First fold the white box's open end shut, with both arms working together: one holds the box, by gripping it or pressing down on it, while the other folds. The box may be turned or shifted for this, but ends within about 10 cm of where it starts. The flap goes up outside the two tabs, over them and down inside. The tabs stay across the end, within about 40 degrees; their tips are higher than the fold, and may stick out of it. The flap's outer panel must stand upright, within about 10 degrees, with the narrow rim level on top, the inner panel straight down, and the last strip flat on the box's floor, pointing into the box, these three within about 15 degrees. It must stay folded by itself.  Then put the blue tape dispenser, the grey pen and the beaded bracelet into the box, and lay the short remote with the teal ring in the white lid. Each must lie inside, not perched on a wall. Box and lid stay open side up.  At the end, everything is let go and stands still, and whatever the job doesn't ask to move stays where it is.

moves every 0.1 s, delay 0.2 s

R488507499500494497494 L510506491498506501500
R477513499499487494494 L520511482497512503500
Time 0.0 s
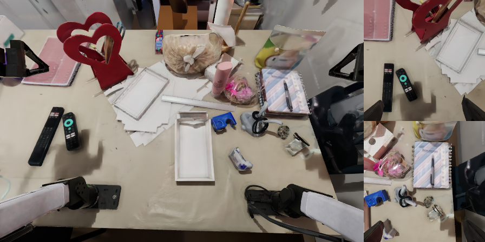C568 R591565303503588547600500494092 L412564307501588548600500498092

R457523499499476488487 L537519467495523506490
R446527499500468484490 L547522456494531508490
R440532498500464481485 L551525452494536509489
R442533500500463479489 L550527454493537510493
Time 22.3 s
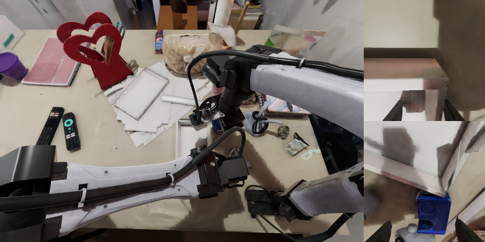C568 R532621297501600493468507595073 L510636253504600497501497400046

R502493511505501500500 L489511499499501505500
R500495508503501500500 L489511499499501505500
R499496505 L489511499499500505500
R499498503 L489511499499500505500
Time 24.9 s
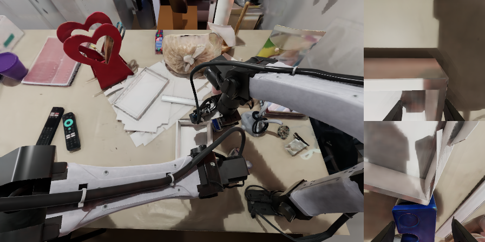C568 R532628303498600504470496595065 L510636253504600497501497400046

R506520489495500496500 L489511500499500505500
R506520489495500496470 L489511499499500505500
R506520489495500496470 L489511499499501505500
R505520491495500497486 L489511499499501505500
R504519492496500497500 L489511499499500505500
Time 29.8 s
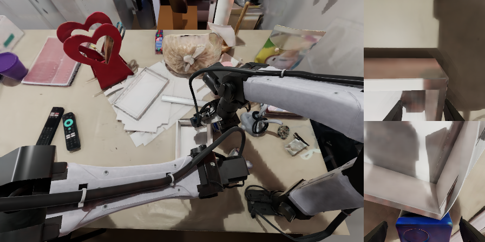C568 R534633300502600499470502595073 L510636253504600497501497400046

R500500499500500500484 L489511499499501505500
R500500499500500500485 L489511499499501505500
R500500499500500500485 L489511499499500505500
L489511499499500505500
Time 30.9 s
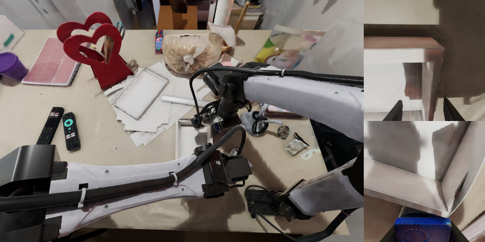C568 R536632298504600495471506595051 L506630252493600495502495400046

R482446507509524505490 L447453524504492493500
R482462499509537504490 L430467529504490494500
R480476492507545503490 L424480532504489497500
R478481491506550502490 L426486534505488498500
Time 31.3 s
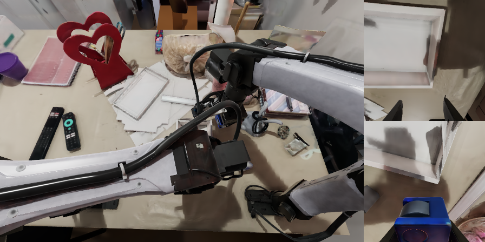C568 R535619299504600495483506598051 L497615256498600495509496400046

R477483492505553502490 L429489536505480499500
R476484493505554502490 L429490538504473499500
R475484495505555503490 L430492539504468499500
R474484496506555503490 L431493539504466499500
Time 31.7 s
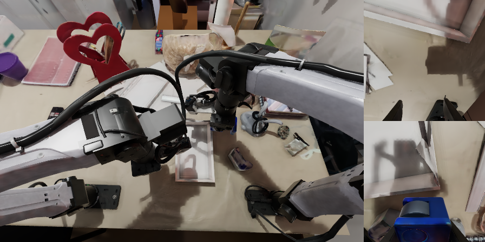C568 R529618295504600495528503596051 L472612267499600496531496405046

R473485496505555503490 L430495535504466500500
R472486496505555503490 L429497532503466501500
R472487496504555503490 L430498525503465501505
R472490495503555502490 L433499521503464501505
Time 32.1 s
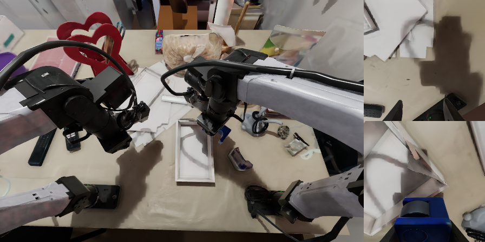C568 R523617291503600497572500569051 L449612280502600497569497428046

R475493496503555502490 L434500516503464502507
R477496495503554502490 L435501514503463502505
R483512498503539503490 L435503513502462502507
R487528499503524503490 L434505512501460502505
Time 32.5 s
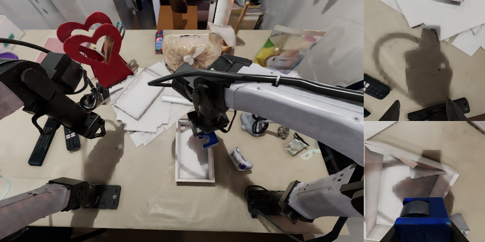C568 R517617288503600498597497525051 L426613287503600498594497465054

R495533499500512501490 L435505513501459502507
R499530499498506499490 L436502516502458503506
R495519505 L443507518503464504506
R494512508 L448515517504469504500
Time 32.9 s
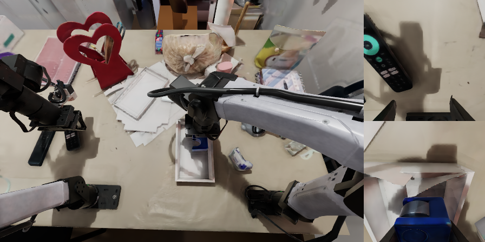C568 R514627288501600500600499499051 L406617290504600496599496510063

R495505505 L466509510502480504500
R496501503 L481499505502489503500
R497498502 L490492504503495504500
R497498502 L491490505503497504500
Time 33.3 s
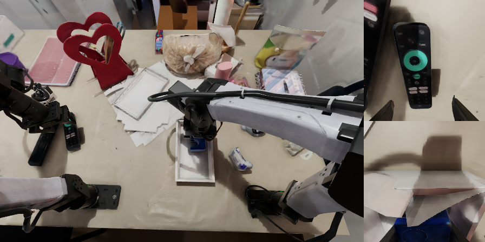C568 R513632289502600499600498498051 L393624294504600497592497538067

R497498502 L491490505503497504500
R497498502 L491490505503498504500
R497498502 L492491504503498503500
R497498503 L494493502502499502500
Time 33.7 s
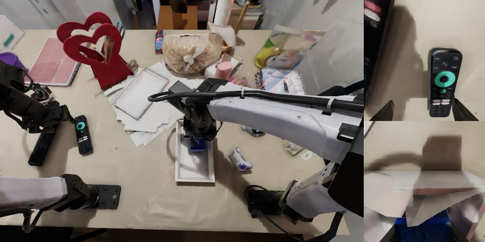C568 R513632289502600499600498498051 L392623294503600498591498541067

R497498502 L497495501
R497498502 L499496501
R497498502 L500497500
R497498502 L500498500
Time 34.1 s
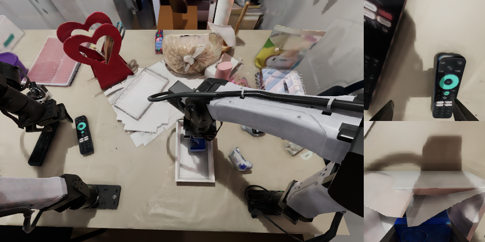C568 R513632289502600499600498498051 L391622295502600499591499542067

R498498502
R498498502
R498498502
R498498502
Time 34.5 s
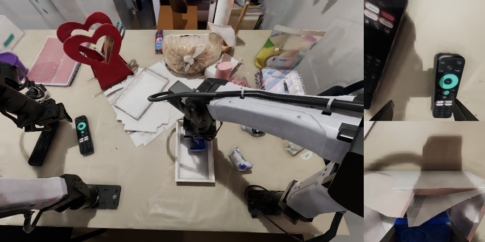C568 R513632289501600499600499498051 L390622295501600500591499542067

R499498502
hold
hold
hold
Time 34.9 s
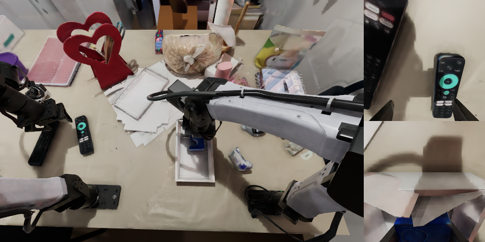C568 R512631289501600499600499498051 L390622295501600500591499542067

hold
R501500500500500500514 L508501497
R501500500500500500511 L515502495
R498487502500500500507 L529505488499501500500
R495474504 L542511481
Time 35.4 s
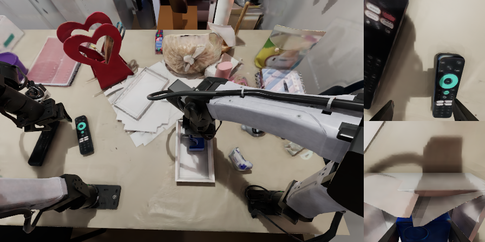C568 R512631289500600500600500498057 L391621295501600501591499542067

R496453506 L537520481497501499500
R499440506 L527526484
R525448504 L515532487497498499500
R550460502503499502500 L510533488496498499500
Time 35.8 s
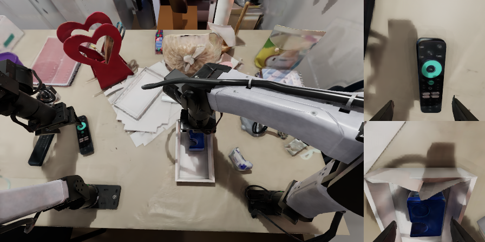C568 R511621290502600498600498498061 L400622292500600503592499539067

R571472499 L506533491496499499500
R579482495500496500500 L506534493495499498500
R579491498499494499500 L507528491493500498500
R578496500499492498500 L507521488493500498500
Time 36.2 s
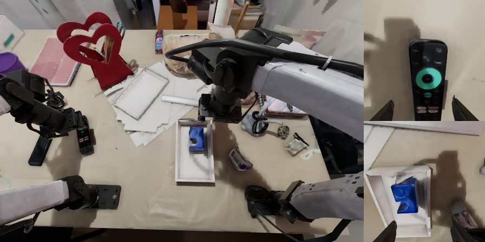C568 R527607293498600501600502492061 L402630292499600506591499541067

R576498506499491498500 L507514489495500498500
R574499509498491498500 L507513490495500498500
R571502515498490498490 L507512490495500498500
R567503520498490499490 L506512490495500498500
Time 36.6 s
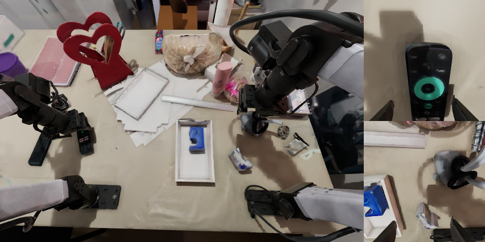C568 R553603298499600501599502488061 L402633292499600504591499541067

R563503528499490499489 L505510492496500499488
R561504533499490499493 L504506495497500499488
R560505535498491499490 L502503498499500500468
R560506536498492499493 L500501499499500500474
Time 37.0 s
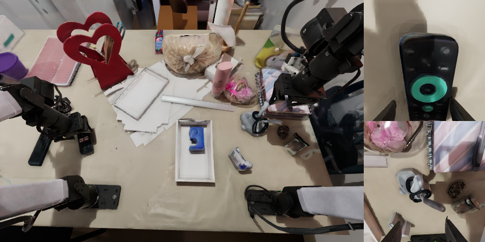C568 R577603307499600501599501487047 L403635290501600500591499541059

R551523531498492499493 L500501499500500500486
R542539525499493499500 L500501499500500500486
R523532512498493499500 L500501499499500500486
R509518501497494500500
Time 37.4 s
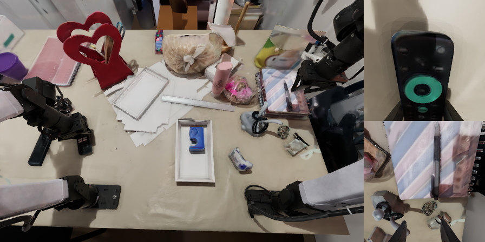C568 R597607320499600501599501488037 L403635290501600500591499541044

R500507496497494500500
R500505496498496499500
R500505496498497499500
R500505496498497499500
